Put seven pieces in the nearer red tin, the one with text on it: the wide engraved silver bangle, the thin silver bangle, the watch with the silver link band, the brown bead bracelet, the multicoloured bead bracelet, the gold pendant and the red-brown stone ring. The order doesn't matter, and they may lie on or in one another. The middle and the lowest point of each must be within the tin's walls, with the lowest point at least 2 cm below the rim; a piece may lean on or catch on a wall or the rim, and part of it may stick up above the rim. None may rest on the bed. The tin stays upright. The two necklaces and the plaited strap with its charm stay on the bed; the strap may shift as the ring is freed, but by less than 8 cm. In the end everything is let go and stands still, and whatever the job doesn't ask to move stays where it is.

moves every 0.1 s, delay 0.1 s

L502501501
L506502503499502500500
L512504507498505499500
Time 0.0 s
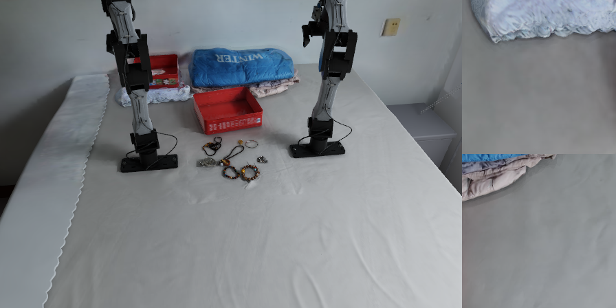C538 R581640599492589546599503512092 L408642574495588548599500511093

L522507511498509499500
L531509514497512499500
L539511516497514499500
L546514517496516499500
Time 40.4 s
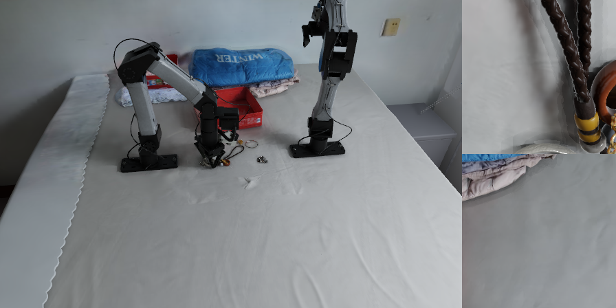C538 R581640599492589546599503512092 L481714506500600500555500417053

L500500499500500500492
L500500499500500500492
L500500499500501500495
L500500499499501500495
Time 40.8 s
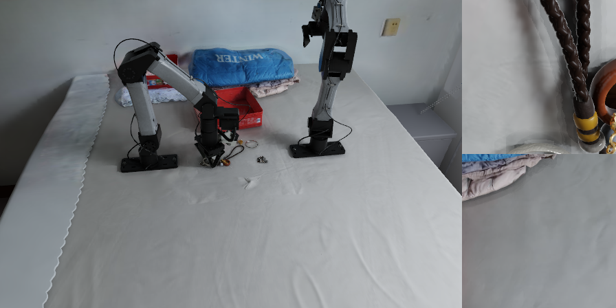C538 R581640599492589546599503512092 L481714506500600500555500417048

L506485500500501496506
L513470500500501492500
L513457500500501492500
L515448500500501491500
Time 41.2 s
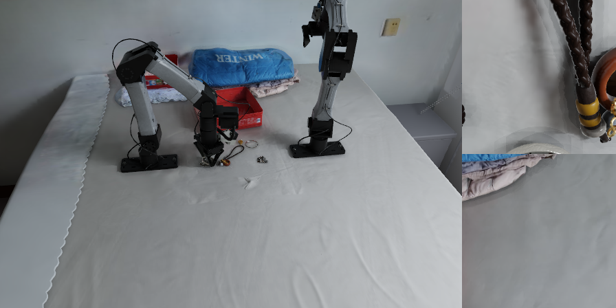C538 R581640599492589546599503512092 L480711506500600500555500417048

L511447505500500493500
L508448509500499494500
L508455515500499497500
L509462519500500499500
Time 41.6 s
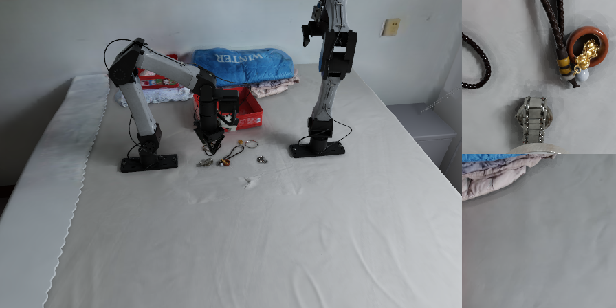C538 R581640599492589546599503512092 L481697507501600500556499417048

L507477513
L504491506499503499500
L500498501499503501500
L498501500
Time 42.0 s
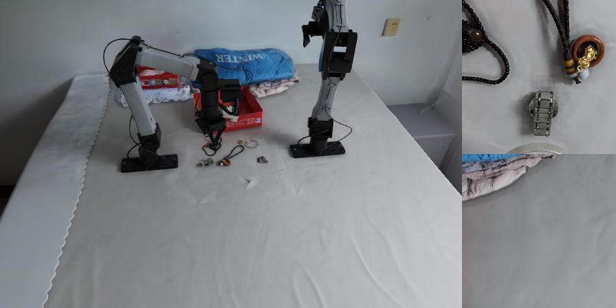C538 R581640599492589546599503512092 L482691510501600500556499417048

L498501500
L497500500
L497500500
L497499500
L498499501
L498499501
L498499501
L498499501
L498499501
L498499500
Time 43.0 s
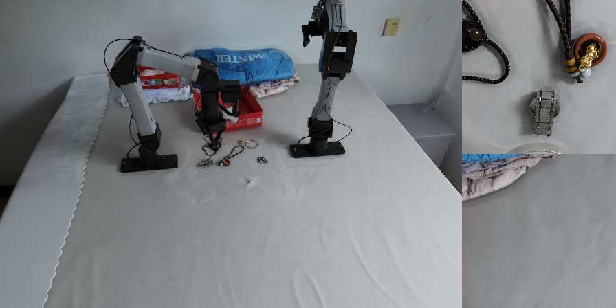C538 R581640599492589546599503512092 L482692510500600500555500417048

L498499500
hold
hold
hold
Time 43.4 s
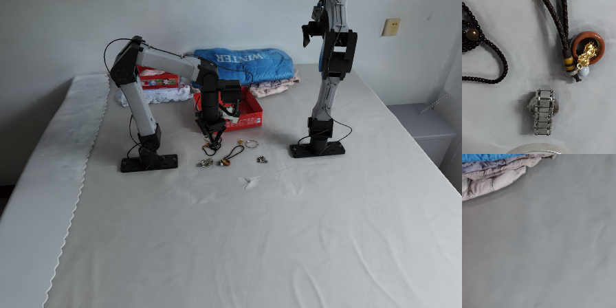C538 R581640599492589546599503512092 L482692509500600499554499416048

hold
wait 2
L505495513501496498500
L510491527501491497500
L513489530501491496500
